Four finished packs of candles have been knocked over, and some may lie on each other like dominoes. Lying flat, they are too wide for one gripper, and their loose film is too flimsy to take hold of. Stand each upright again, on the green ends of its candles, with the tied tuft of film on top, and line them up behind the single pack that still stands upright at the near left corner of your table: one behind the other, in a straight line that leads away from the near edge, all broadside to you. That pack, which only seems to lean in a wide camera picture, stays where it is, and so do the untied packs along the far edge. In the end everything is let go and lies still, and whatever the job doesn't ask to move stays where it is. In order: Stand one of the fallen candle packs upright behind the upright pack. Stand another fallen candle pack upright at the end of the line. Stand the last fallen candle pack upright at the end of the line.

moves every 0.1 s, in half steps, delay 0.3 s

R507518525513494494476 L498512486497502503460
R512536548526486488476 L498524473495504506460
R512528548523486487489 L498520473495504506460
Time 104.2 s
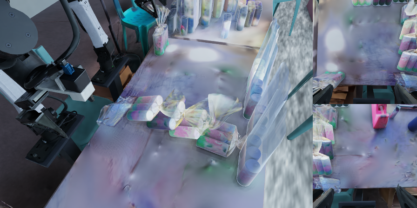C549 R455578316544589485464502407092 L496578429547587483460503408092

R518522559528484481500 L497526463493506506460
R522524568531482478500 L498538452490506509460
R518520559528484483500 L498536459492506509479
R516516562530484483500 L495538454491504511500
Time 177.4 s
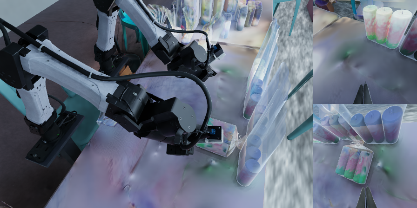C549 R522621324570569519488538408000 L546634401582551527521517404000

R528484483491502490500 L514422414482540497500
R530486481490502488500 L511424409484546501500
R530490483490502488500 L511416398480552502500
R527496486488500489500 L508418395480556502500
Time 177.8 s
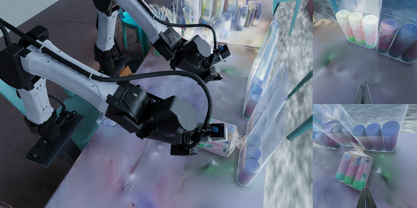C549 R524619323574565518490537407000 L548631392582556511505512401000

R522506489490500495500 L501430399480556504500
R517516493493500498500 L497440405481558506500
R513522494494502500500 L495458412483558507500
R511520497 L492472419484558509500
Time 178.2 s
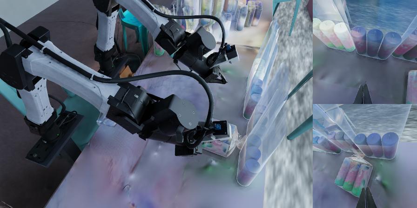C549 R527616322578560516493534406000 L549625380578561488481505402000

R506520498 L492498431487556512500
R504524499 L494512445487554512500
R506542505 L498520457488540508500
R509554508 L498518465490526501500
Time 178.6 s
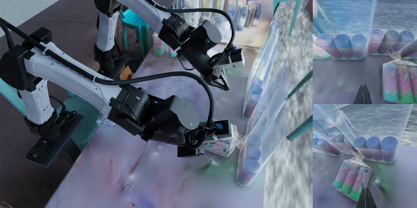C549 R529616321580559515494532406000 L548621369569564467459497409000

R505566509497500505500 L499510469491516497500
R505564509498502507500 L499508475493510496500
R505548511498500507500 L495514483496508499500
R506538513 L494520487498506501500
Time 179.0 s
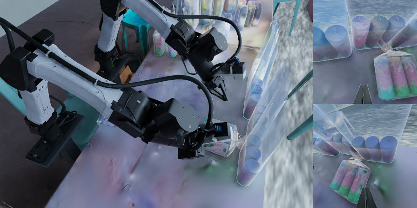C549 R529620321580558514494532405000 L547629364556567452443490419000

R508534512 L494518487
R508538512 L494514485498506499500
R506542513 L494514485498506499500
R505542515 L493514483
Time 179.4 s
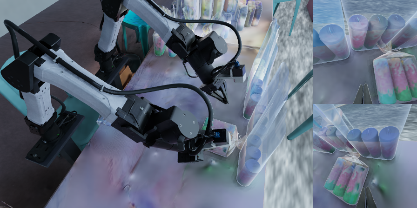C549 R529625321580559514494532405000 L547631363556566450442489419000

R505536515 L493512483
R506530513 L494506485
R505524509 L494500487
R505522509 L497496489
